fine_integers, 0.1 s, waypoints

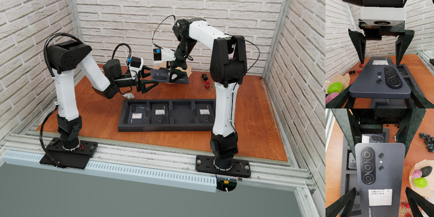R 308 -57 223, 11 43 -90, 93 26 24, 90. L 294 7 206, 26 -96 8, -94 -27 -20, 78. Camera -601 -174 701, 80 13 -59, 16 -99 0
30798,-5669,22326,-17014,-23605,-6338,9047,29365,700,20581,12579,-11901,15924,7825

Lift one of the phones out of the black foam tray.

30103,-6293,23071,-16877,-23710,-6350,9114,29282,685,21118,12309,-11894,16124,3724
